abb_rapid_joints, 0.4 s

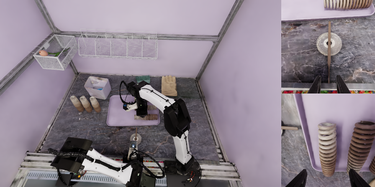R joints 40 118 102 -77 6 -55, 303 -69 103, 0 -11 -99, 100 6 0, 69. L joints -102 114 74 -62 -47 -107, 55 -29 69, 73 1 -69, 0 -100 0, 24. Camera -107 -62 824, 62 1 -79, 4 -100 1
T_ROB_R: MoveAbsJ [40.2,118.3,101.8,-77.2,5.8,-54.5], vmax, fine, tool0;
T_ROB_R: g_MoveTo 69.0;
T_ROB_L: MoveAbsJ [-101.7,113.5,74.2,-62.3,-46.6,-106.8], vmax, fine, tool0;
T_ROB_L: g_MoveTo 24.1;

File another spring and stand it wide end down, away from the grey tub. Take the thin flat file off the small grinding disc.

T_ROB_R: MoveAbsJ [39.7,118.3,94.2,-69.7,5.7,-55.4], vmax, fine, tool0;
T_ROB_R: g_MoveTo 69.4;
T_ROB_L: MoveAbsJ [-100.6,115.8,69.5,-53.0,-47.0,-103.7], vmax, fine, tool0;
T_ROB_L: g_MoveTo 23.6;
